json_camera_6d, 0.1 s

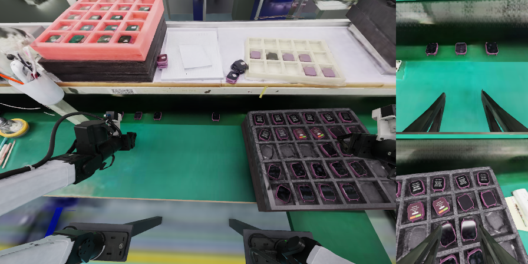R 503 25 437, 18 -23 96, 98 11 -16, 60. L -305 14 577, 1 -31 95, 100 -1 -1, 60. Camera 565, -2 -48 -88
{"right": {"position": [0.503, 0.025, 0.437], "rotation": [0.070, -0.967, -0.245, 0.982, 0.111, -0.156], "gripper": 0.060}, "left": {"position": [-0.305, 0.014, 0.577], "rotation": [-0.011, -0.951, -0.307, 1.000, -0.007, -0.015], "gripper": 0.060}}

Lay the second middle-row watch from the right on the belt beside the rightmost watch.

{"right": {"position": [0.516, 0.031, 0.444], "rotation": [0.033, -0.968, -0.250, 0.989, 0.067, -0.130], "gripper": 0.060}, "left": {"position": [-0.310, 0.006, 0.563], "rotation": [0.000, -0.937, -0.348, 1.000, 0.008, -0.022], "gripper": 0.060}}
